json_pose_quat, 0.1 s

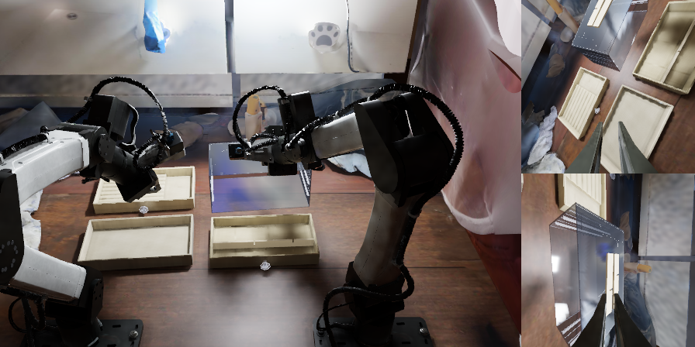R 378 -68 148, 71 44 -56, 60 4 80, 11. L 263 155 154, 56 -34 -76, -79 -48 -37, 21. Camera -555 -53 761, 81 -1 -58, -1 -100 0
{"right": {"position": [0.378, -0.068, 0.148], "rotation": [0.169, 0.535, 0.702, 0.439], "gripper": 0.011}, "left": {"position": [0.263, 0.155, 0.154], "rotation": [0.012, -0.787, 0.509, -0.349], "gripper": 0.021}}

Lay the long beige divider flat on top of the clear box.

{"right": {"position": [0.342, -0.120, 0.146], "rotation": [0.130, 0.641, 0.631, 0.417]}, "left": {"position": [0.259, 0.143, 0.149], "rotation": [0.002, -0.789, 0.519, -0.328]}}
